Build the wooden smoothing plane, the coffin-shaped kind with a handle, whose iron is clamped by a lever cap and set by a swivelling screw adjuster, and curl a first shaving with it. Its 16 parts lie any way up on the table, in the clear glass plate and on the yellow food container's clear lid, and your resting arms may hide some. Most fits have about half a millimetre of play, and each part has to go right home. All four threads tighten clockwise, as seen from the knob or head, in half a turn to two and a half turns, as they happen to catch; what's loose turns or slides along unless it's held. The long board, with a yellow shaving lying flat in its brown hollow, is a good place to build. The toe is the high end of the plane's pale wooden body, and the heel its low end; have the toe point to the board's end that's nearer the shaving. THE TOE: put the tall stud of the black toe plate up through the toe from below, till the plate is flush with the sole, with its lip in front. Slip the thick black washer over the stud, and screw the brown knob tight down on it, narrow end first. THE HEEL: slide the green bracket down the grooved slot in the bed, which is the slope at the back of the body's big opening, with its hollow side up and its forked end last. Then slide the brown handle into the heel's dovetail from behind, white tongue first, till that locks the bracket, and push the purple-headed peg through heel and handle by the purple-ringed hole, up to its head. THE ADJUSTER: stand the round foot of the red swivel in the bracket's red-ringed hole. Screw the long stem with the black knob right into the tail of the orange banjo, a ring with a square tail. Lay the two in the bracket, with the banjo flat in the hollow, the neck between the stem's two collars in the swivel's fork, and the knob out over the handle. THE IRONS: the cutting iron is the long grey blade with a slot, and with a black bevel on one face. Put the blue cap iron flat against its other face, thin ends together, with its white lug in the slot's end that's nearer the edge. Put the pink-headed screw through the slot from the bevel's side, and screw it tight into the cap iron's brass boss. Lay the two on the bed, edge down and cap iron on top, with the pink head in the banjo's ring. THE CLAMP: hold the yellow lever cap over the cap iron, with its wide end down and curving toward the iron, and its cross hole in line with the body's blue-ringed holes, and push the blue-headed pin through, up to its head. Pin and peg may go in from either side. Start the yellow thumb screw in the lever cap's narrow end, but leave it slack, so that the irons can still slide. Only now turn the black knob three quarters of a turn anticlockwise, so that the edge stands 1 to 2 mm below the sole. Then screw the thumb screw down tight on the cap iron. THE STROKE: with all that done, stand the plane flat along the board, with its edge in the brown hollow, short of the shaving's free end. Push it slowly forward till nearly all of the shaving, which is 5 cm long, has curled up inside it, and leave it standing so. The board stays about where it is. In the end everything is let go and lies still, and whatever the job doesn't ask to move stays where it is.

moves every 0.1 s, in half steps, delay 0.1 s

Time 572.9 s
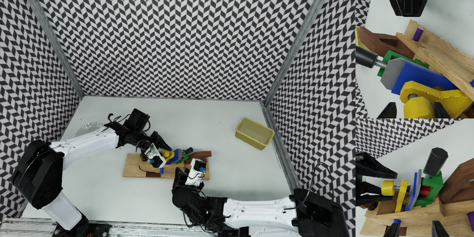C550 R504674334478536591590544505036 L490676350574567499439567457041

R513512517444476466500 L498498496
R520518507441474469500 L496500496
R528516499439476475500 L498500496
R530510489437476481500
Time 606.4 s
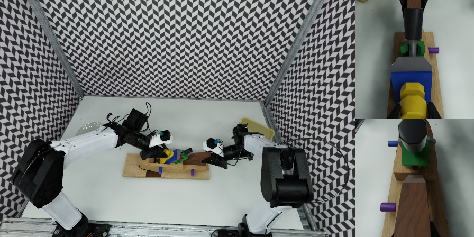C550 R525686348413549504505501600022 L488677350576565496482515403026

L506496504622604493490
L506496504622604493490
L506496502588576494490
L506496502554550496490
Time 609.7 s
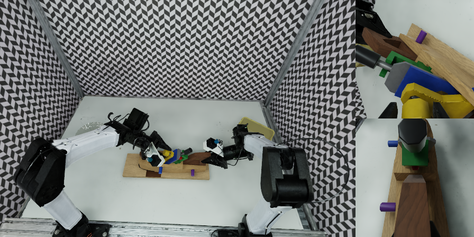C550 R525686348413549504505501600022 L489677350577564495441568457039

L498500500466472503500
L498500500430444505500
L498500500402420508500
L498500500386408509500
L498502500378402509500
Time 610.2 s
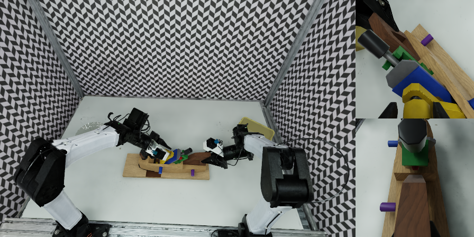C550 R525686348413549504505501600022 L490676350577564495458544420039

L498504498374398510500
L496506498372398510500
L496506498372396510500
L496506496372396510500
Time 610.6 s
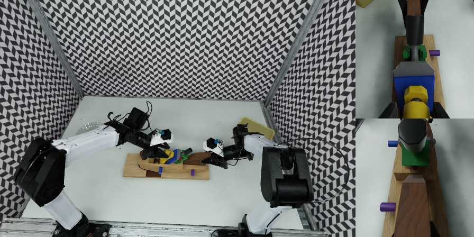C550 R525686348413549504505501600022 L489676351577564495504487401039

L496506496372396510500
L496506496372396510500
L496506496372396510500
L496506496372398510500
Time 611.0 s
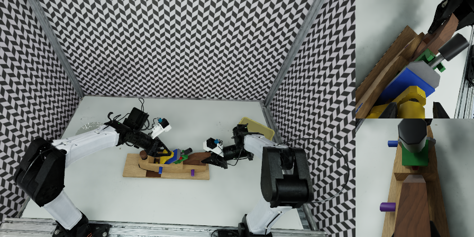C550 R525686348413549504505501600022 L489677351577564495548437439039

L496506496372398510500
L496506496372398510500
L496506498372398510500
L494504500406426502500
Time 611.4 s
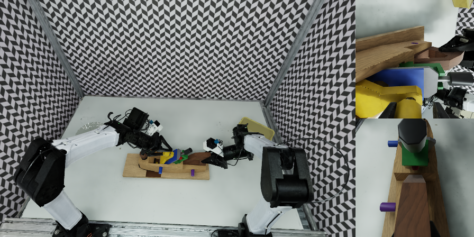C550 R525686348413549504505501600022 L489677350577563494563424513039

L492504502442454493500
L492506502470476493461
L492506502486488495461
L494500504496492496474
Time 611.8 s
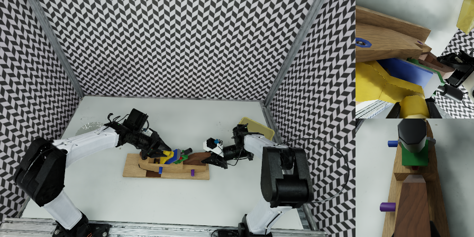C550 R525686348413549504505501600022 L489677350580560493557430543027

L494502504500496498474
L494502504502498498474
L496502502504498502490
L496502500504500506490
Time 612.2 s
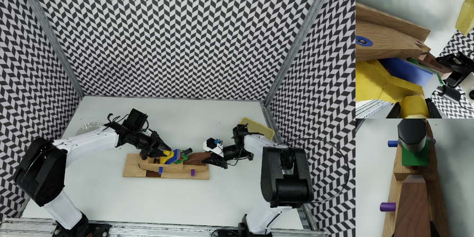C550 R525686348413549504505501600022 L489677350580560493556430545027

L496502500504500508490
L496502502504500508490
L494502504504498508490
L494502504504498506490
L494502504504498506490
L496500504504498506490
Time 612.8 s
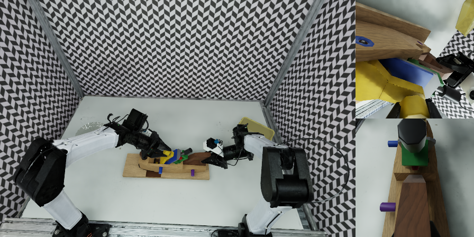C550 R525686348413549504505501600022 L489677350580560493556430545027

L496502504504498506490
L498502502
L498502502
hold
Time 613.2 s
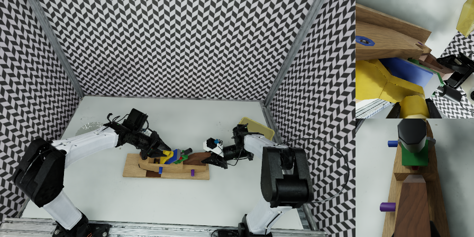C550 R525686348413549504505501600022 L489677350579561494557431544027

hold
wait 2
L498502502532526499490
L498502502566552497490
L500502502592574496490
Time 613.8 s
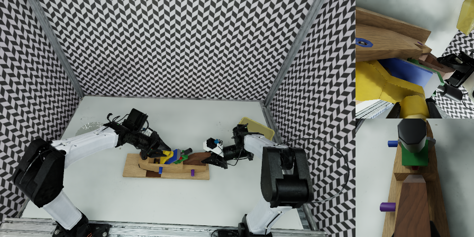C550 R525686348413549504505501600022 L489677350578562494560426530027

L502502500606584495490
L500500504614590493490
L500500508620592491490
L500498508622594491490
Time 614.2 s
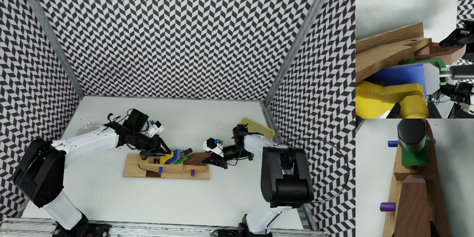C550 R525686348413549504505502600022 L489677350577563494558426466027

L500498506620594491490
L502498506622596491490
L502496510626598488490
L504496510626598488490
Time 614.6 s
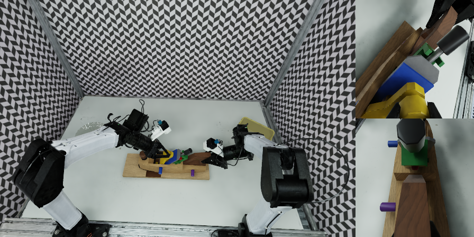C550 R525686347413549504505501600022 L489678349576565493527459413027

L504494510624598487490
L506494508622598487490
L506492510624598487490
L506492510626600486490
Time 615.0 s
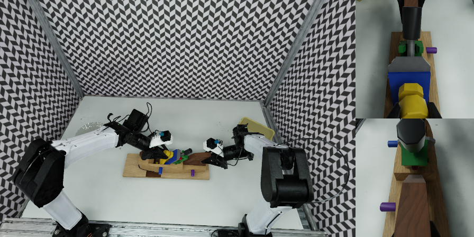C550 R525686347413549503505502600022 L489678349575566494481513403027

L508492508621600485490
L508490506597580486490
L508490506573562487490
L510492504558548487490
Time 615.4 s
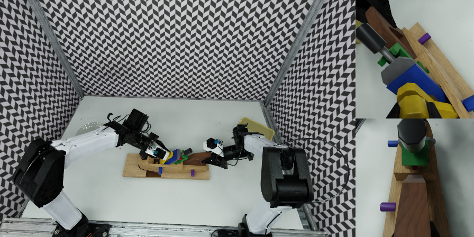C550 R525686347413549503505502600022 L488677349575566495448555435027

L510492504548540488490
L510492502532528491490
L510492500518518491490
L508492500508510492490
